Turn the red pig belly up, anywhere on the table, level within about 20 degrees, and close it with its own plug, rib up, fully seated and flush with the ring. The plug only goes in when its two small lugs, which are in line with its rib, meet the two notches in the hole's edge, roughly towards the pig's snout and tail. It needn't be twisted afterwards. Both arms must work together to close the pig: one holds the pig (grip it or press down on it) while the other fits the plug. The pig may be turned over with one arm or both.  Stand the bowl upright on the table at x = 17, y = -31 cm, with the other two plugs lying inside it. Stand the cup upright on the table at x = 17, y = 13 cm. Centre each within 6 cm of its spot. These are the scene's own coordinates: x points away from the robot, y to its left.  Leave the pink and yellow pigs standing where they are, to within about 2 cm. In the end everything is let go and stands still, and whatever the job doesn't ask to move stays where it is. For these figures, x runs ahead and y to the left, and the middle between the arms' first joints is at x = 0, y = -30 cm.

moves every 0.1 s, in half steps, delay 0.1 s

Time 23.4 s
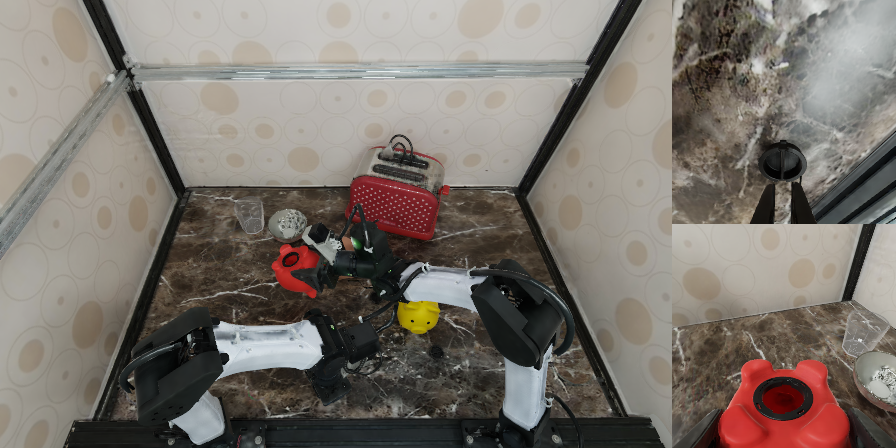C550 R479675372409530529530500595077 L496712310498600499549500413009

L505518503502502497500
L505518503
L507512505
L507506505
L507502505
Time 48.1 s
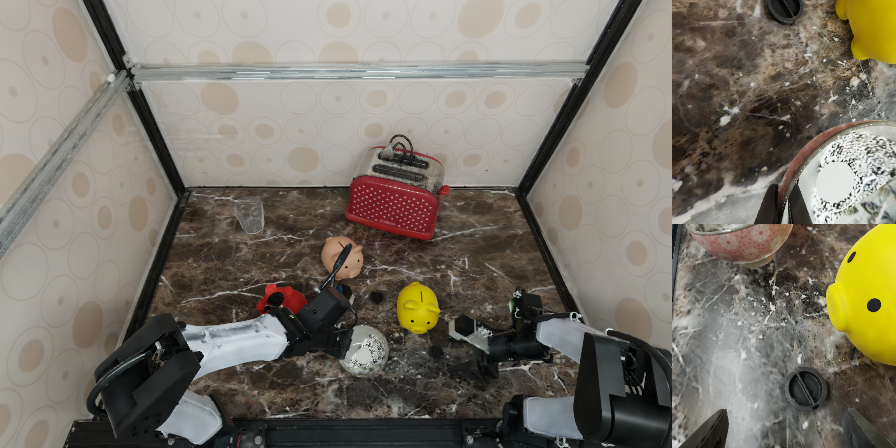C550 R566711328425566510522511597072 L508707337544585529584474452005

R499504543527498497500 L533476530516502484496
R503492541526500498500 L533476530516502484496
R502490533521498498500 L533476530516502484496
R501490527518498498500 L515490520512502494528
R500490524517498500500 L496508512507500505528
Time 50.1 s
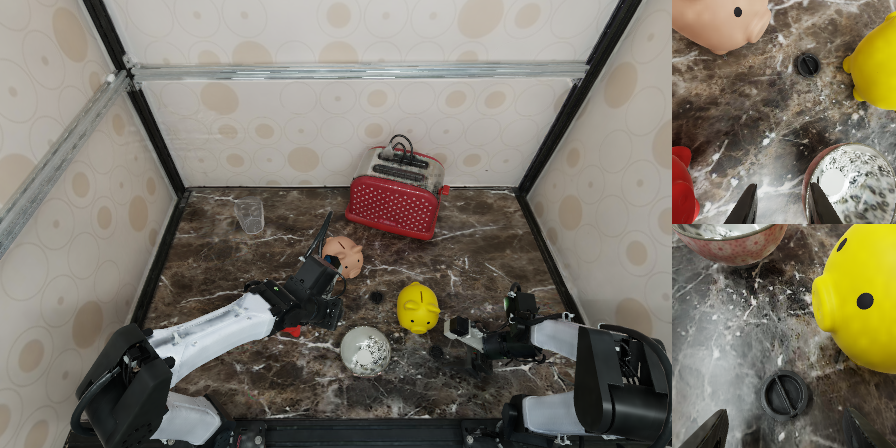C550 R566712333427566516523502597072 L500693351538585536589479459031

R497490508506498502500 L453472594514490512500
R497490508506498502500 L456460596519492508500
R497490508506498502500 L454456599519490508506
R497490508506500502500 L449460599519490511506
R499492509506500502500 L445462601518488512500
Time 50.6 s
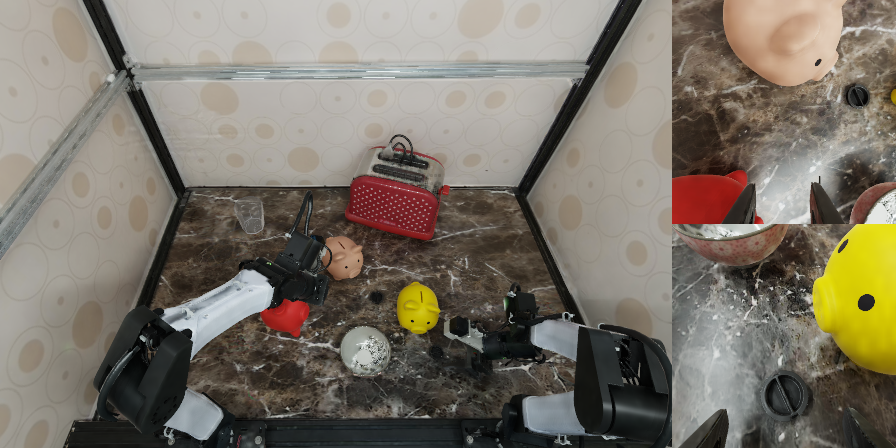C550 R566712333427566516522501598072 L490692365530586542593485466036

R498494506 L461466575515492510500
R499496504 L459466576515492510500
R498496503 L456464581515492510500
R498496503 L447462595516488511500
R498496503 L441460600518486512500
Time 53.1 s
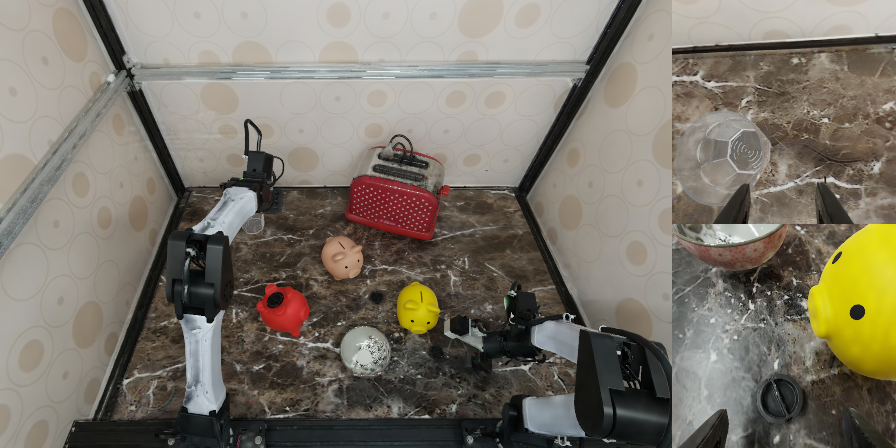C550 R565711333426565517522499598072 L453689429493580560600510498041

L469490534512494508500
L471484536514496507500
L472484537515496506500
L472488537513496506500
L472496534511496505500
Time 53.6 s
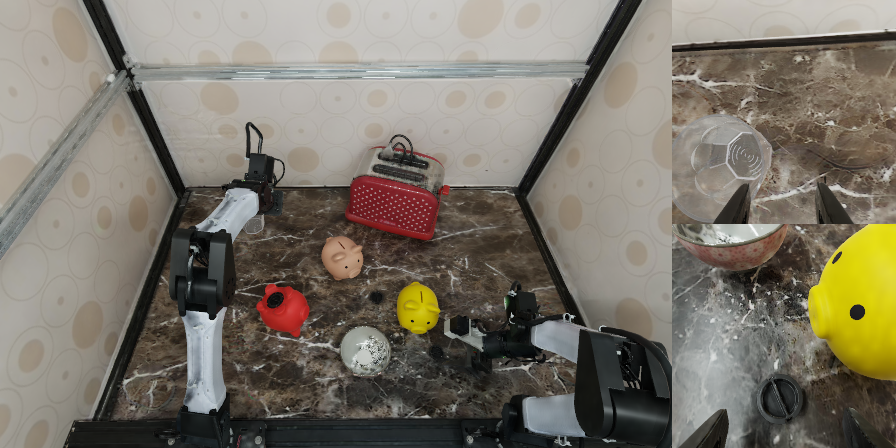C550 R565711333426565517522499598072 L453691431493579560599510499041

L471494531510496507500
L472484530513496506500
L474476531513496506500
L475476529513496506500
L474476528513496506500
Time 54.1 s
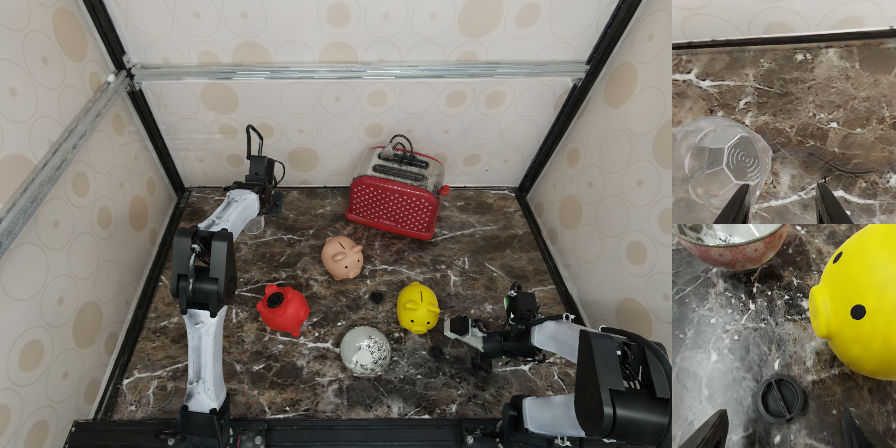C550 R565711333426565517522499598072 L452693431492580560599510499041

L475476526513496506500
L475476526511496505500
L475478526511496505500
L475478526511496505500
L475478526511496505500
L475478526511496505500
L475478526511496505500
L477478523511496505500
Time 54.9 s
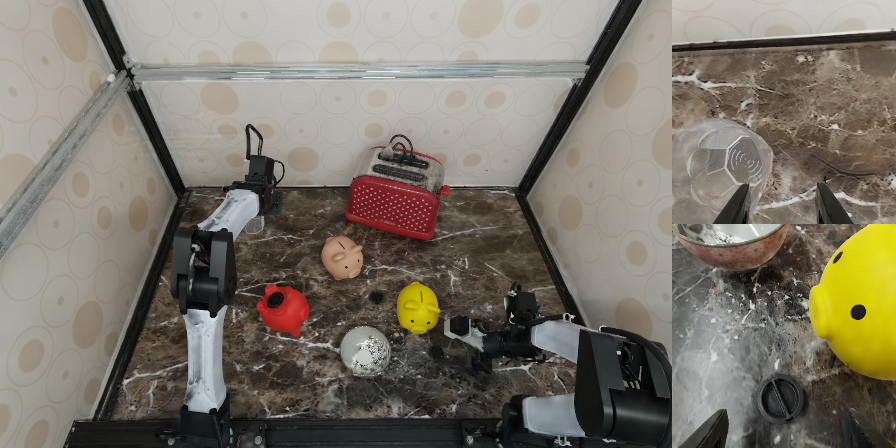C550 R565711333426565517522499598072 L451693432491579561599511500041

L485482519509498504500
L493488510
L500492507
L499492504
L501494503
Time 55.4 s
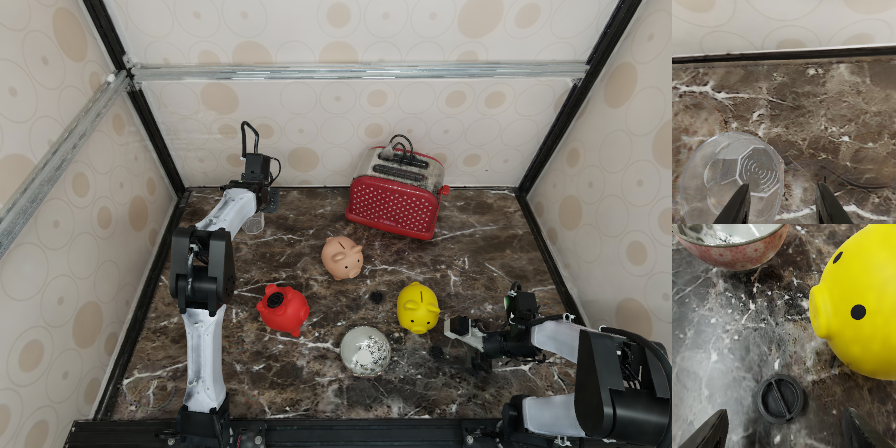C550 R565711333426565517522499598072 L449691435490577563599513501041

L501494503
L501494503
L501494503
L501494503
L501494503
L501494503
L501494503
L501494503
R494510498 L496508512
R489520495 L492520522
R486528495 L493534524
R485536494 L494542523499502497500
R488532499 L496540519
R492528502 L501534520
R493524503 L503518517
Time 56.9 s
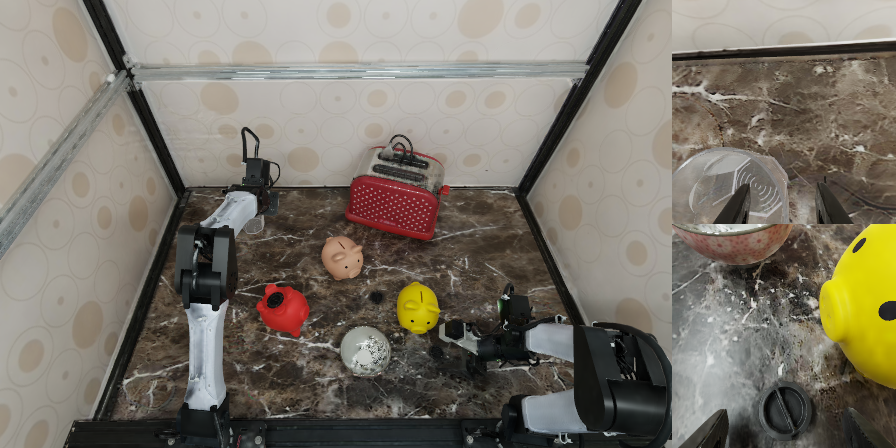C550 R563715333426565517521498598072 L447699438489577562599513501041

R496524499 L504508512
R496522495 L506500509
R499520494 L504496508
R499518494496502499460 L504498505502502497460
R498516492494500498460 L505500503501502498460
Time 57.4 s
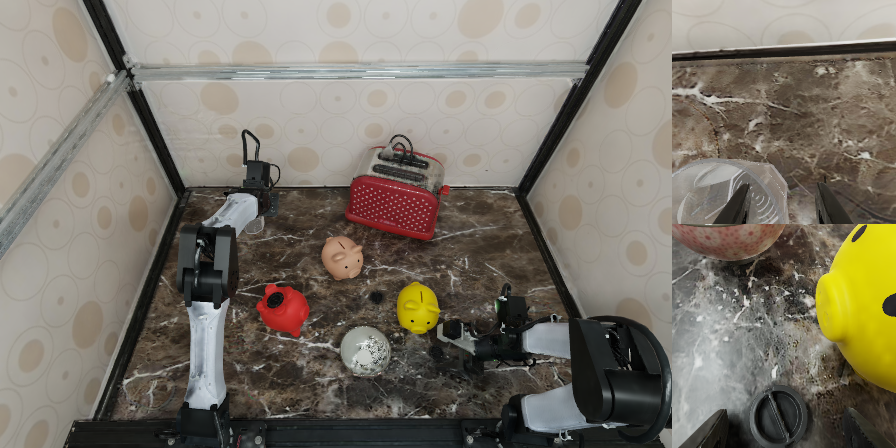C550 R562717334426564518521497598053 L447700439489577563599513501020

R498516492494500498460 L505500503501502498480
R501516491495500497465 L506502502499502497487
R501516491495500497466 L506502502499502497487
R501516491495502497466 L506502502499502497487
R501516491495502497490 L504502501
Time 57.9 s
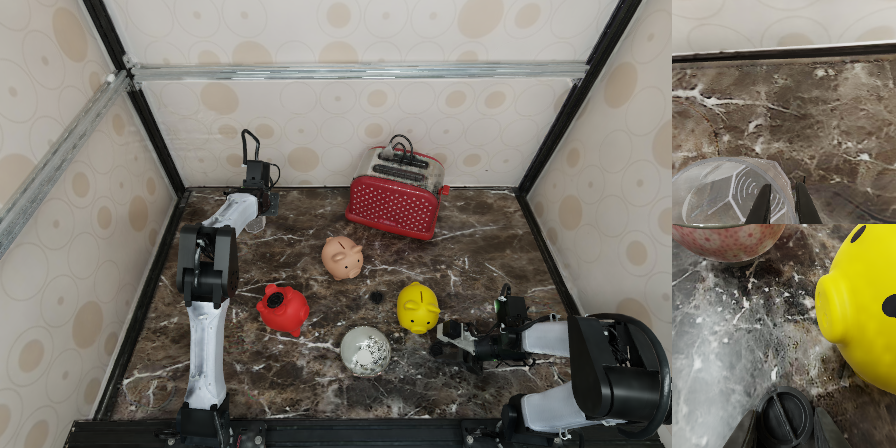C550 R562717334425564518521497598034 L447700440489576564599513501013

R502494501501502496490 L504488501
R502474511506502495490 L504474501501502498490
R495450507506502492490 L503432499504500498490
R489434502501502488490 L502394497506500499490
R476432493491504482490 L496388478506498499490
R468438483481508478490 L488392458504496501490
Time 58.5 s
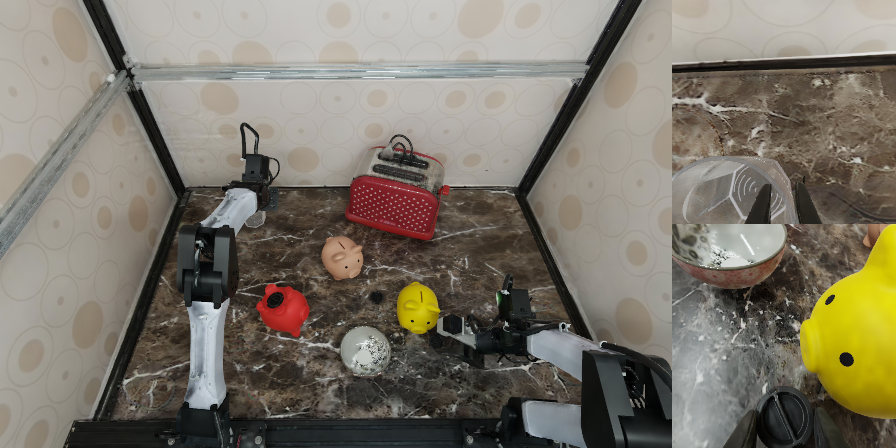C550 R559705336427564522519488597034 L447693441490575565599513501013

R463448479476512471490 L480416433504490501490
R467454485476518469490 L471436422504486501490
R465474491473522465490 L465460413506482499490
R466490496471524461490 L464468419508480498490
R458500500477524460490 L462468421511478498490
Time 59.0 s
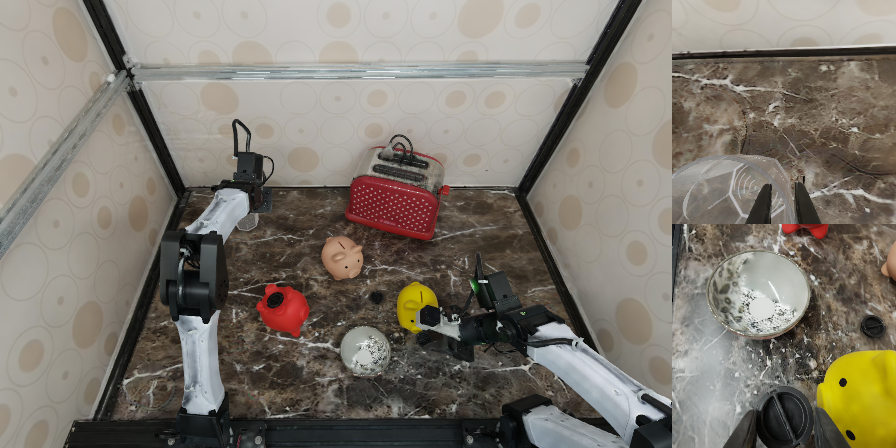C550 R548693331437576512514496599034 L444688426486577562599514506013

R453502509481526460490 L463460426514478497490
R445504513490526462490 L463458426516478499490
R440504520493526464490 L465458425516478499490
R436510522498524464490 L465464425514478500490
R434512522499522466490 L464468422513478499490
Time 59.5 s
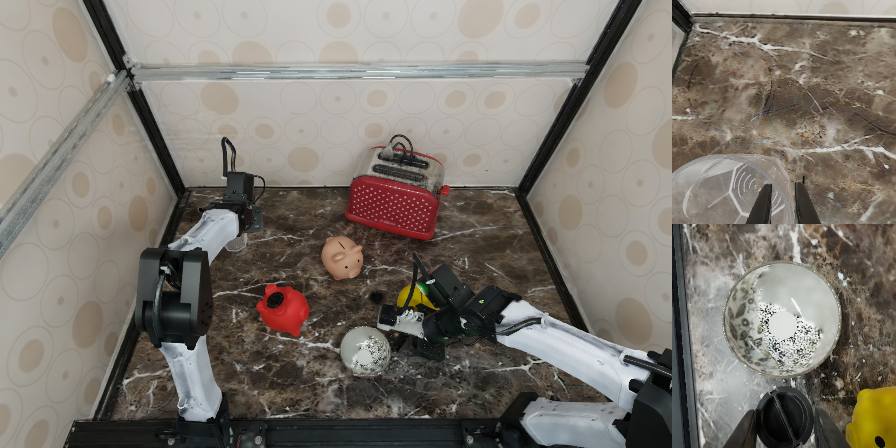C550 R534693328456590504517504599034 L438688410479577560598514516012

R433518520501520467490 L462472421513478499490
R433524520501520467490 L462476418513478499490
R440534520503518468490 L464478419512478501490
R446542519503516471490 L464480419510478500490
R467562516506514477490 L465482420510478500490
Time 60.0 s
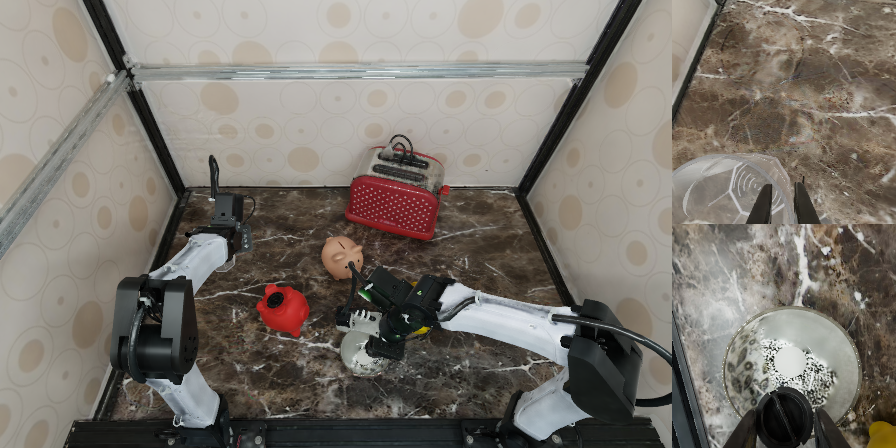C550 R519697328474597502521504598034 L432688394473576559595513527012

R484576513507512483490 L463484416510476500490
R494580515507510490490 L462490413507478500490
R496584517509508494490 L464494412504478501490
R496566517509508497490 L472494432502482501490
R493546517510506500490 L473498430502482501490
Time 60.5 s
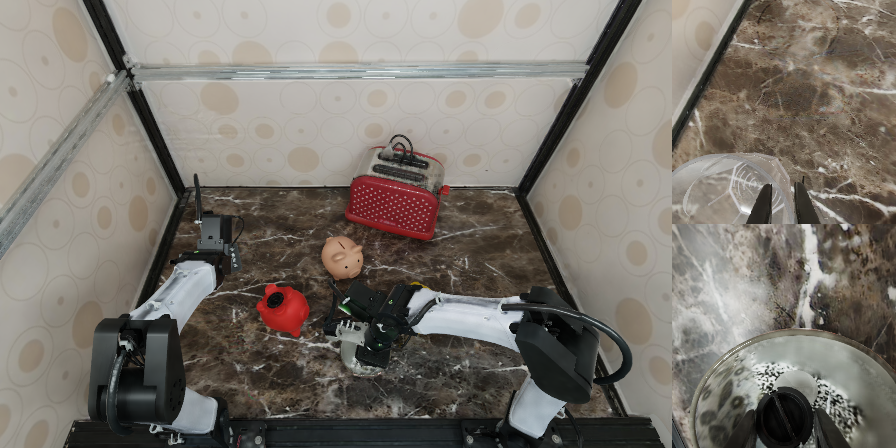C550 R518710328482598500524504597034 L426687379467575557592512537012

R490528518511504502490 L471502422500482500490
R491522516510504500514 L467508404499480502490
R498522513508504498513 L464504400499478502490
R500522510508504496512 L466506401499478502490
R502522511508504496500 L464510400497478501490
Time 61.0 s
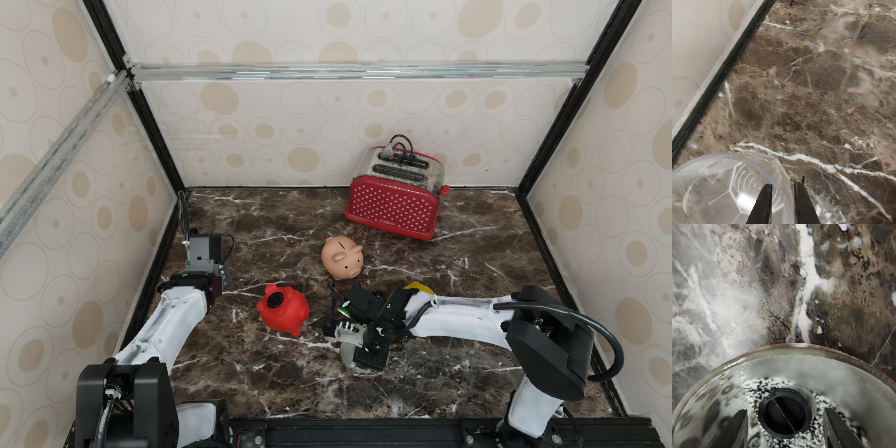C550 R517711329479598502525503597046 L421687366462574555588511546012

R496492512510504500500 L465512399497478501490
R491464516512504504500 L467514400494480501490
R491464516512504504500 L479512425494484501490
R491438516511504505500 L477516424494484501490
R494422515511504505500 L477520416494484501490
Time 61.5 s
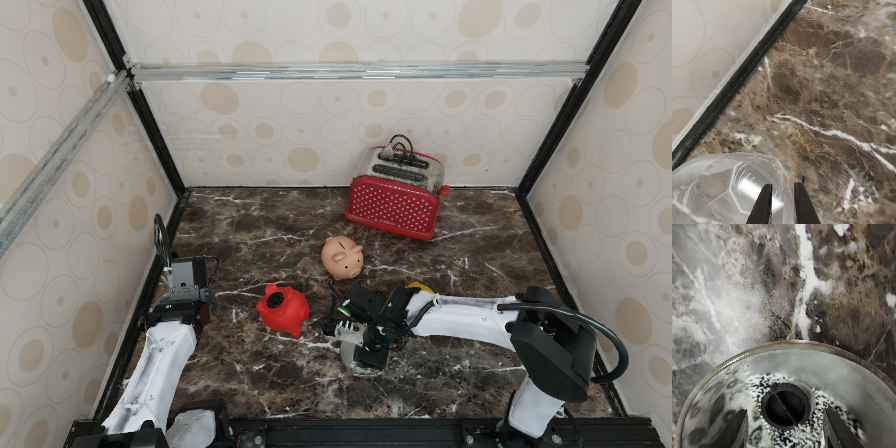C550 R516707329478598503525502597046 L416687352457574552583511554012

R499412516511504502500 L474526407496482499490
R505414518510502500500 L478526409494484498490
R516456540505498489500 L487540438494490498490
R530500562502492480500 L494552462496496499490
R531524560500490478500 L504548481
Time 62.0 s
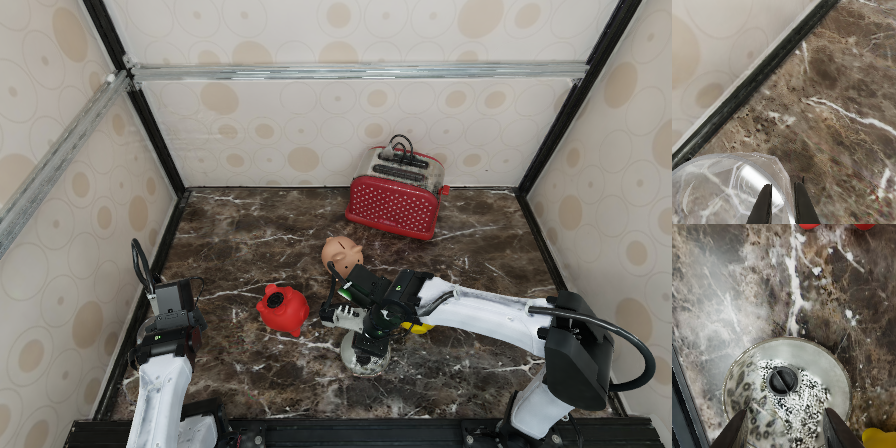C550 R516693333477597505523501597046 L411691339451573547577511563012

R534534567501486477506 L503538492
R530524569502478480506 L502524501
R524512585507474483506 L500532500500502500490
R527512594507474483500 L501544496494502498490
R531520589505472482500 L502540497494502498490
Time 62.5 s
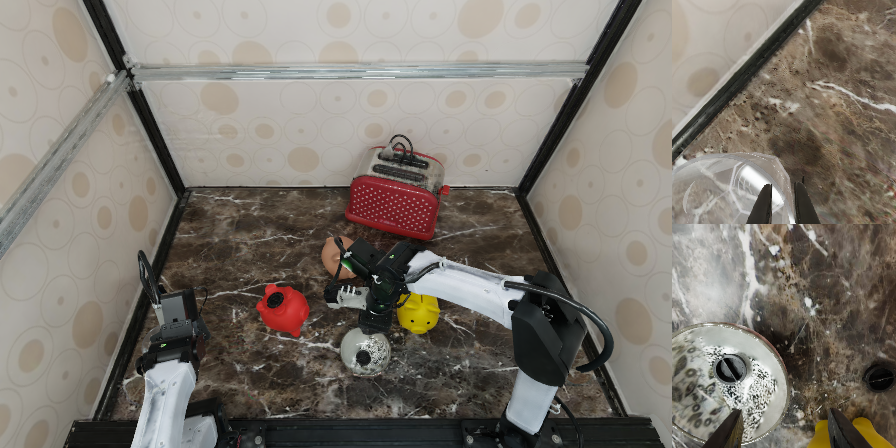C550 R520696347485599502514500599054 L411698338452575545577512562012

R533524586505470479500 L502530497
R536528585503470478500 L503518499
R538528587503470478500 L503522495
R536532581503472478500 L505528489497500498521
R538536575503474478500 L510532482493502495521
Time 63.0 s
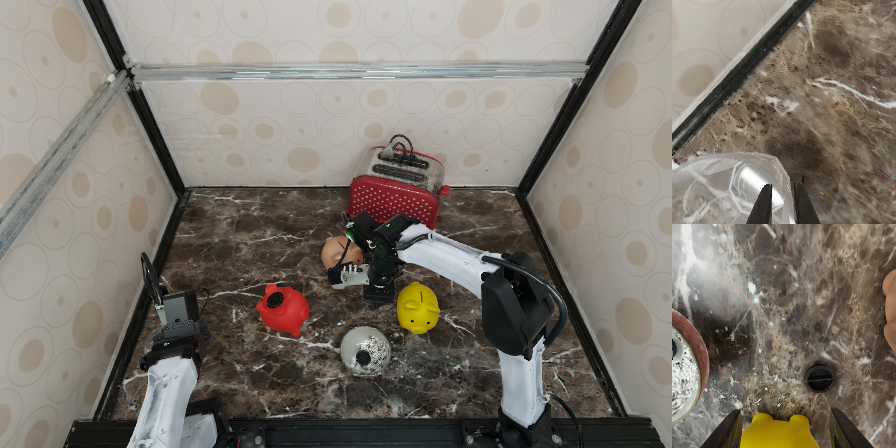C550 R524698364492600501499499600054 L411700340451574546577512562014

R531550550502476480500 L509532480492502494517
R523562533501480481500 L511526481493502495500
R519568518501486484500 L506498487499500497500
R513570516504492488500 L506472492506500499500
R511556515504496491500 L507448490
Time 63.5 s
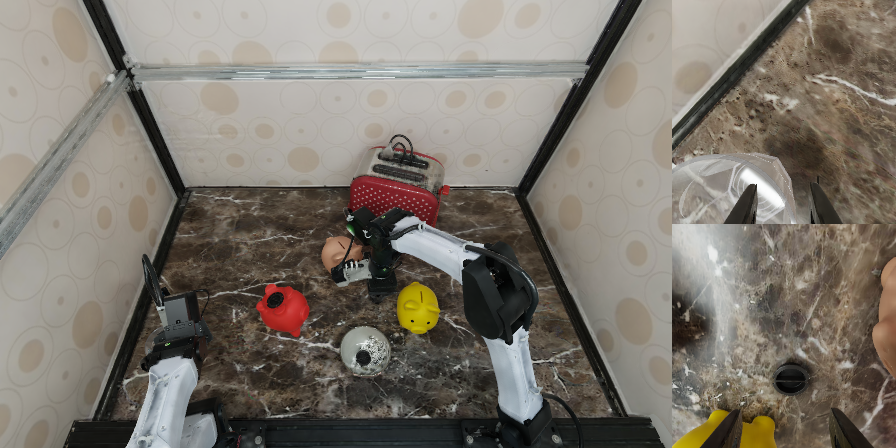C550 R526705369497600499488500599054 L411701339452575545578512562031

R513544514504498491500 L506428492
R511534512503500492500 L506426487
R515530510504500491500 L509440480493500495500
R516530509501500491500 L511464474491500496500
R517530507501500491500 L511476474489500495500
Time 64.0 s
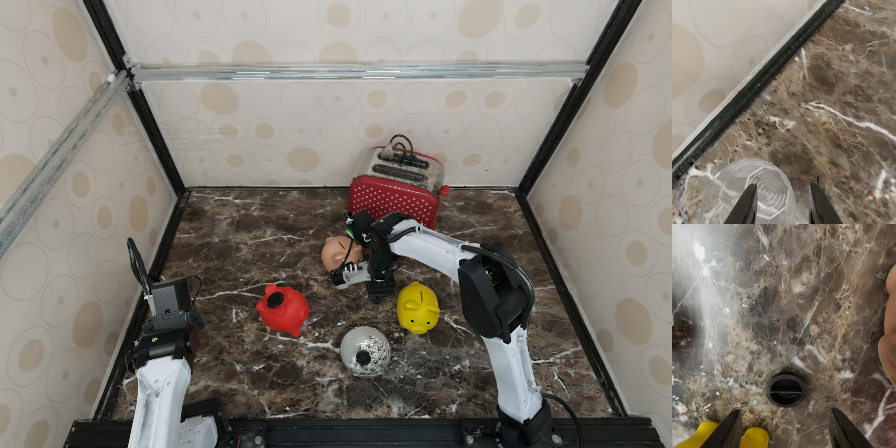C550 R526707370497600500487499599054 L410684341451571550577510562031

R514528507501500491500 L510482475492500494500
R514528507501500491500 L508478478493500495500
R514528507501502491500 L508480481
R514528507501502491500 L507486483
R514528507501502491500 L507488483
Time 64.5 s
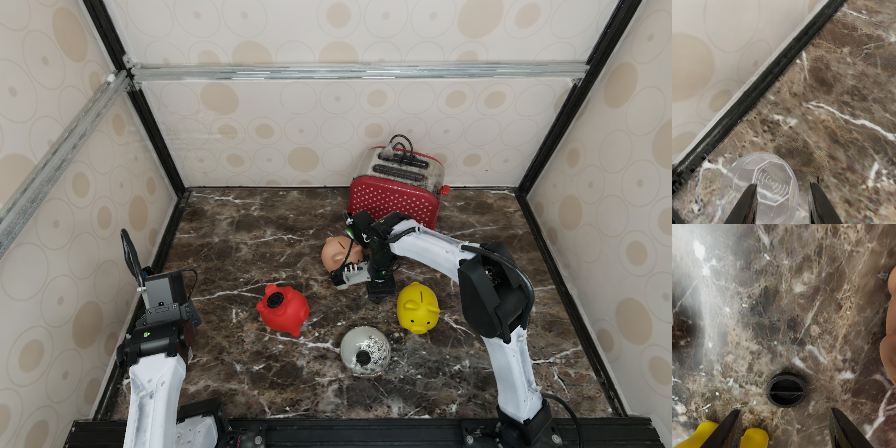C550 R526707370497600500487499599054 L411679339452573548578510562031

R514528507501502491500 L506494485
R514528507501502491500 L504504491494500498500
R515526506501502491500 L502514494492500497500
R512520504500502493500 L501516496491498499500
R508508503 L502510494
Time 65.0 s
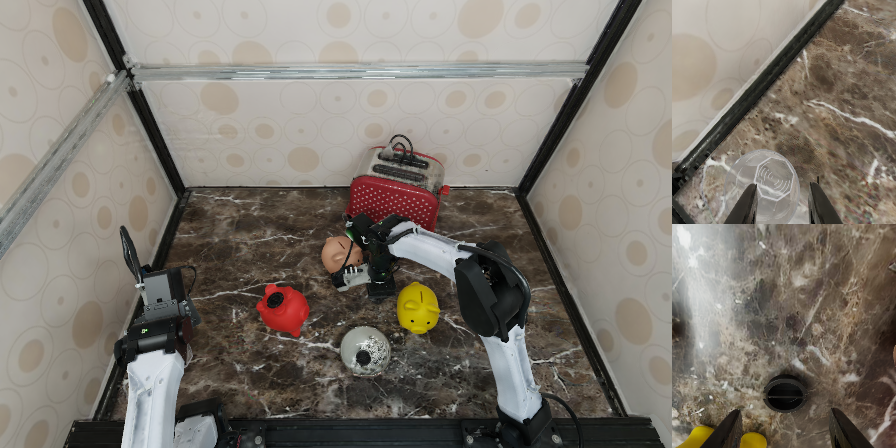C550 R528711370500600500487500599054 L411679339452575546578512562031

R504502505 L500502493
R502500504 L498498492
R502500504 L498498492
L500498493
L500498493
L500498493
L500498493
L500498493
L500500493
L502502494
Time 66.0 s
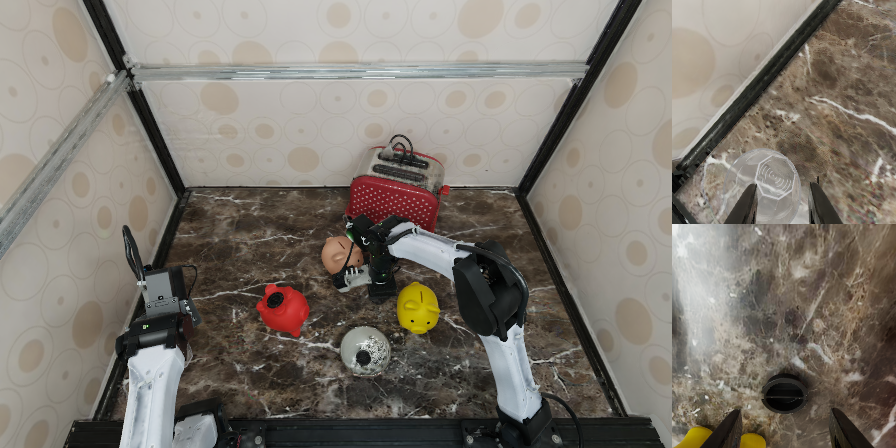C550 R528711370501600500487500599054 L411680339452576545577513562031

L502502494
L501502496
L501502496
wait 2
R503508499
R506518499
R506528499
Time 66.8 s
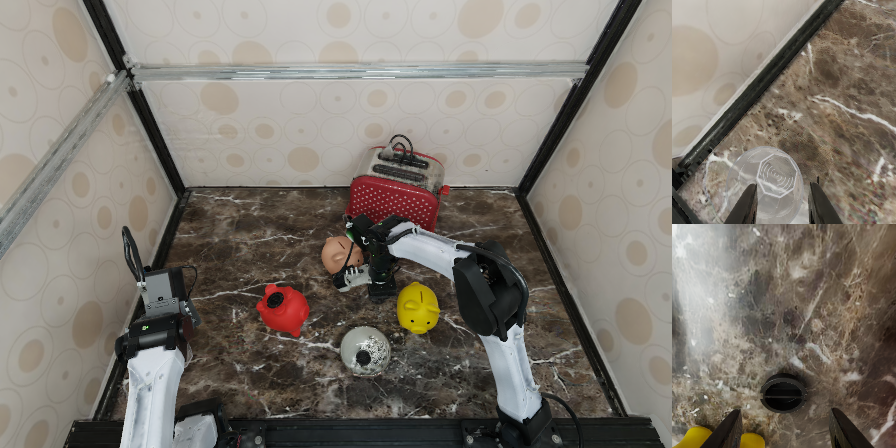C550 R528711371501600501487499599054 L411680338452576544577513563031

R508536496
R507536493
R505532493
R503528495
R503524495
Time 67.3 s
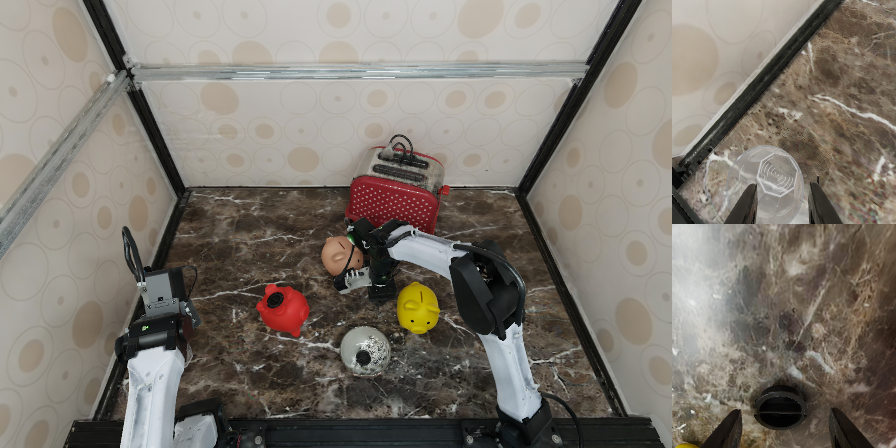C550 R528715371501600501488499599054 L411680338452576544577513563031

R505524493
R506522492
R506518492498498499460
R507516490498498499460
R507514490497498498464
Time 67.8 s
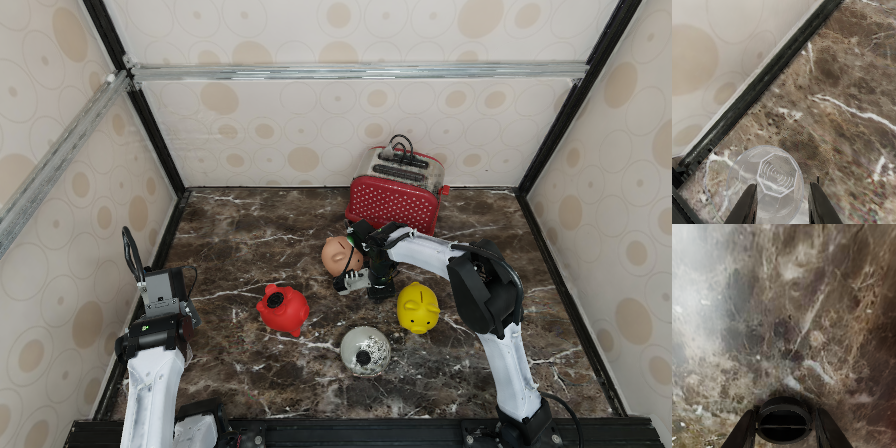C550 R528717371500600502488498599034 L411680338452576544577513563031

R507512490497498498467
R507512490497500498467
R507512490497500498467
R501480496502498501490
R497446501507498505490
R490422493507498505490
R483400486507498505490
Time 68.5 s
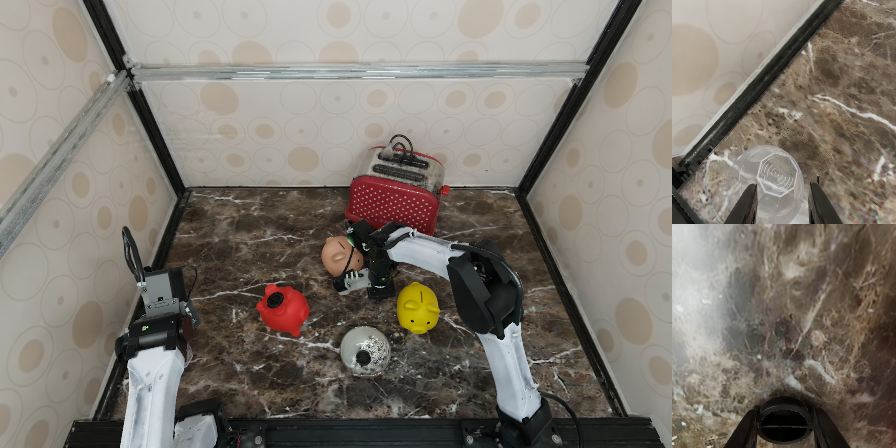C550 R528716371501600501488499599034 L411680338452576544577513563031

R471386475505500506490
R466388465504502505490
R462398449
R465408442499504502490
R473418437499506502490
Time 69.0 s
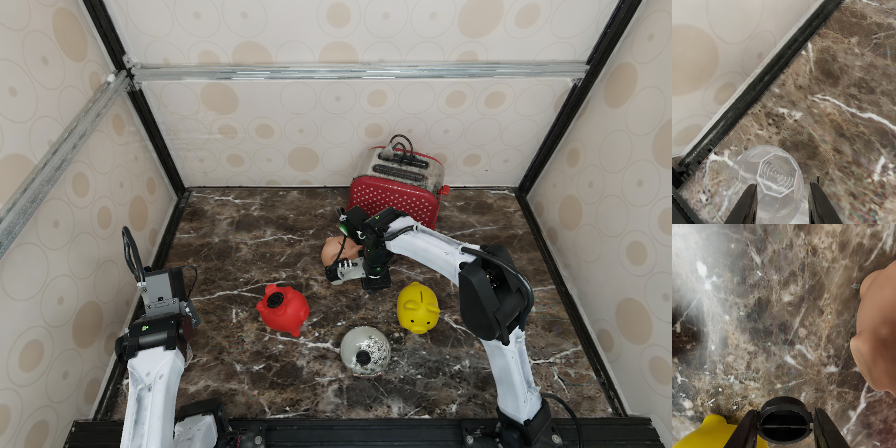C550 R522700368499600504489496599034 L411680338452576544577513563031

R479422435501508503490
R491440426499508502490
R497454420497508501490
R499472414499508502490
R500486412501506503490
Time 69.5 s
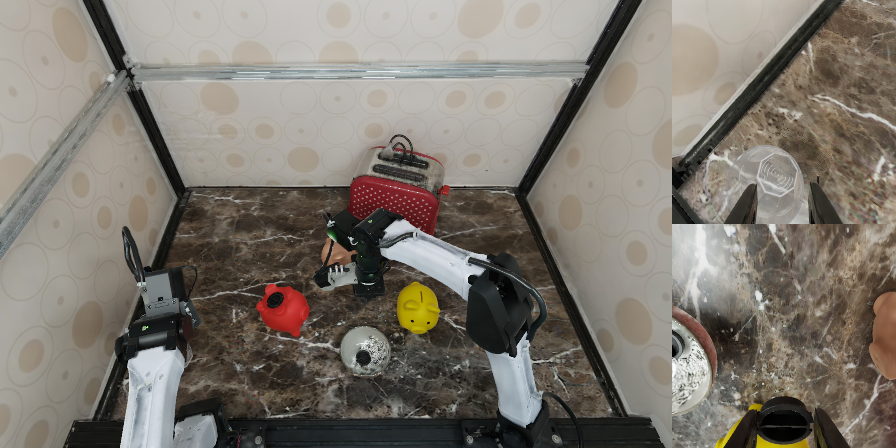C550 R519693357500600502493498600034 L411680338452576544577513563031

R498492411501506506490
R496492415504508508490
R493492418505508511490
R493494415505508511490
R492502424505508511490
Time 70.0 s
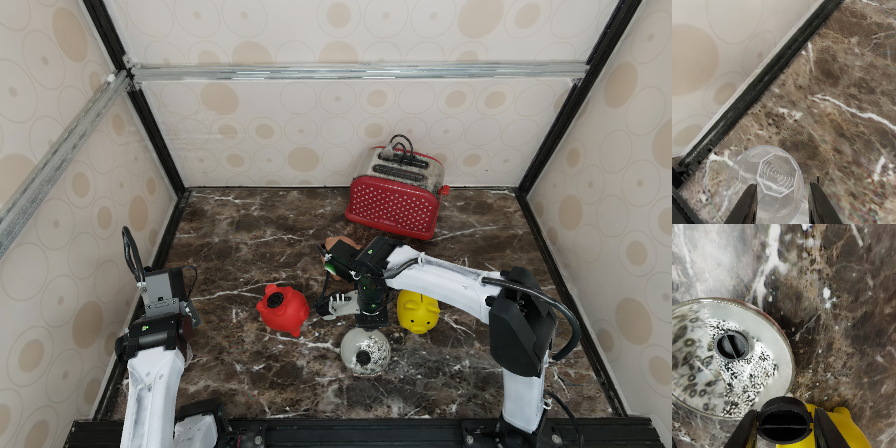C550 R520695339502600501496500600034 L411680338452576544577513563031

R492508434505508511490
R491524453505508511490
R490536469505506511490
R491552482503504507490
R490564490501502503490
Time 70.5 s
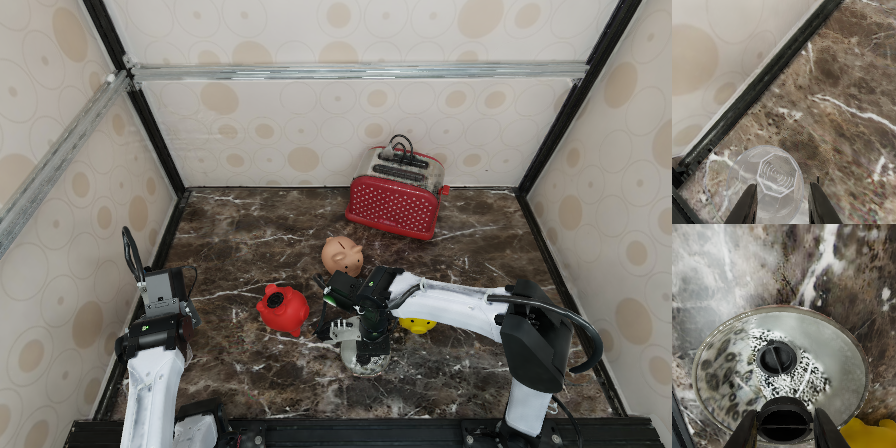C550 R521703330502600501499499600034 L411680338452576544577513563031

R490564493
R493554493
R494534491
R493514493501498503514
R493508493501498503514
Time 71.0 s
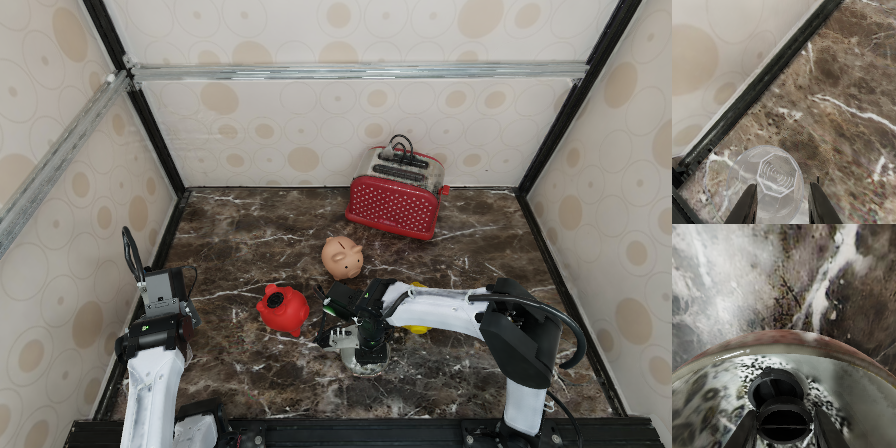C550 R520711330501600501501499600034 L411680338452576544577513563031

R498508489500498500513
R498508489
R493476493503496507500
R489448495505496511500
R490422493505496511500
R490400493505496511500
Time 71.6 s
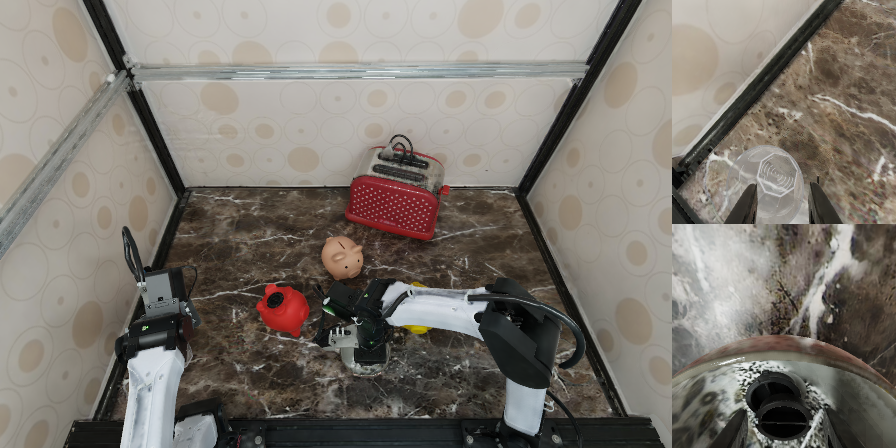C550 R519709331501600501501499600046 L411680338452576544577513563031

R494390491504496508500
R506394485502496504500
R514400480
R519402476
R516434480
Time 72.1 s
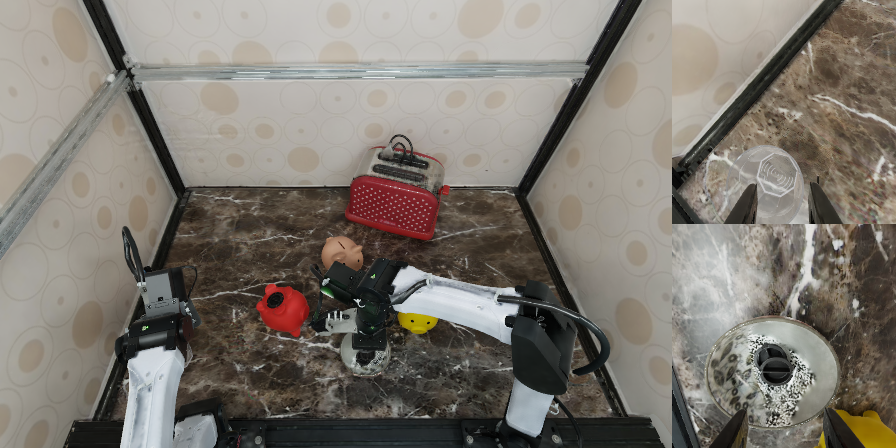C550 R517691332497600503501497600046 L411680338452576544577513563031

R516466480497498498500
R515494481496498495500
R510502485
R508508488498498496500
R507514490
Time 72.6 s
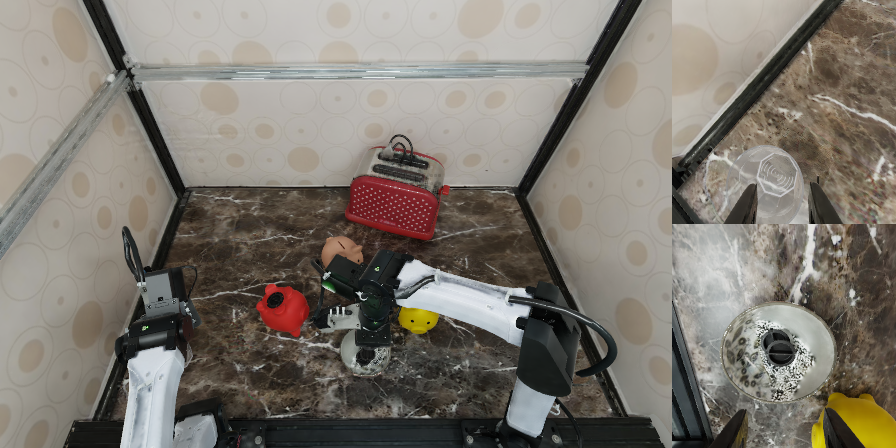C550 R519688331499600502501498600046 L411680338452576544577513562031

R507516490496498495500
R507516490
R507514490
R505508489
R505506489
R505506489
R507506490
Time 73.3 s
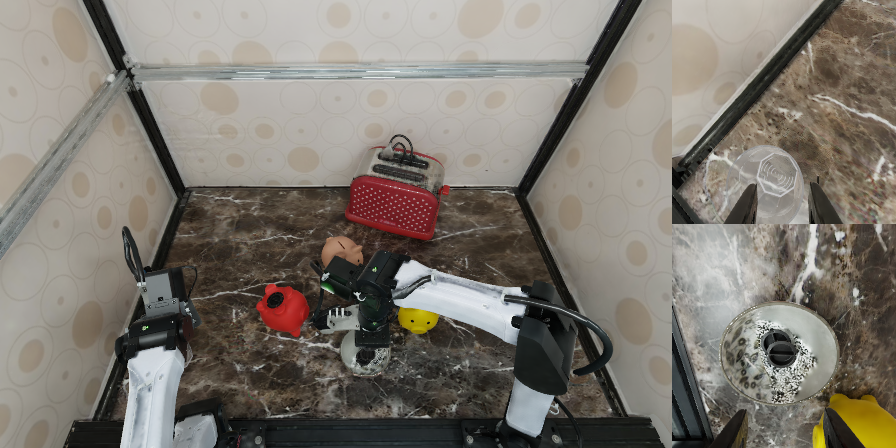C550 R519689331500600501501499600046 L411680338452576544577513562031

R507506490
R507506490
R505506489
R505506489
R506506492
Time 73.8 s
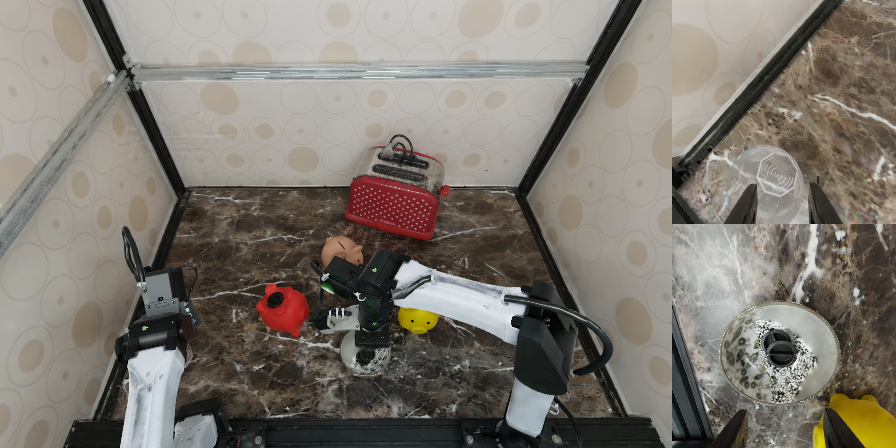C550 R519689331501600501501499600046 L411680338452576544577513562031

R506504492
R506504492
R504504491
R504504491
R506504492
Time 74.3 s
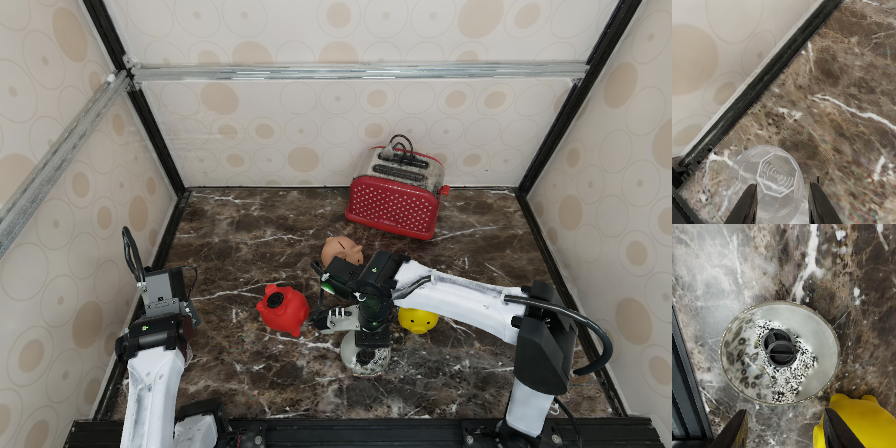C550 R519689331501600501501499600046 L411680338452576544577513562031

R506504492
R504504491
R504504491
R506504492
R504504491
R504504491
R506504492
done
